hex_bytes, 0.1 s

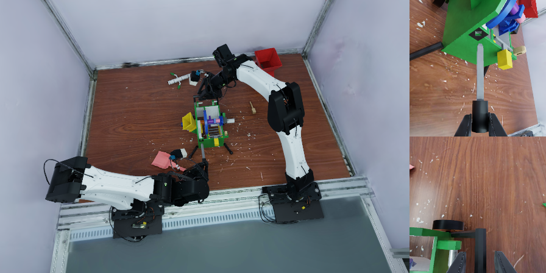R -33 799 611, -70 71 -7, -11 -1 99, 26. L -22 813 303, 42 50 76, 70 -71 9, 14. Camera 936, -2 89 46, 100 2 0

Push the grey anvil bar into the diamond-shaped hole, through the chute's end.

800800800800800800B58809802806800800800FFF
